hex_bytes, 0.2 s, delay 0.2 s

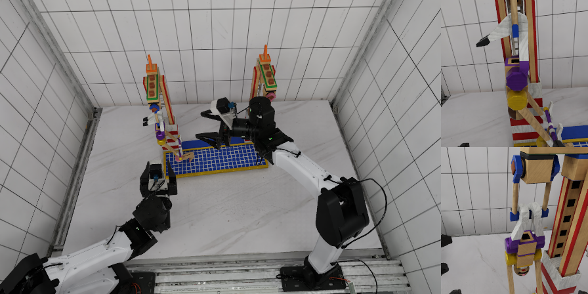R -54 617 489, -98 10 17, 16 -6 99, 79. L -187 691 392, -13 -1 99, 99 10 13, 53. Camera 933, 0 83 55, 100 0 0

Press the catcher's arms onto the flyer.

7F57F27B37C57F77FD2588008008008008008006C4
